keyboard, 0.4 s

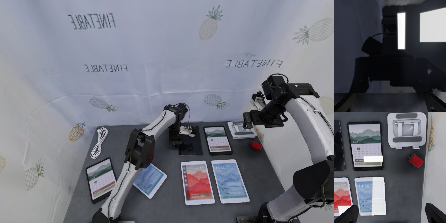R 367 564 416, 0 98 22, 100 0 3, 91. L 28 798 502, 9 100 0, -2 1 -100, 92. Camera 812, -2 74 67, 100 3 0

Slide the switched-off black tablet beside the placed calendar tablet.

L> d6 e1
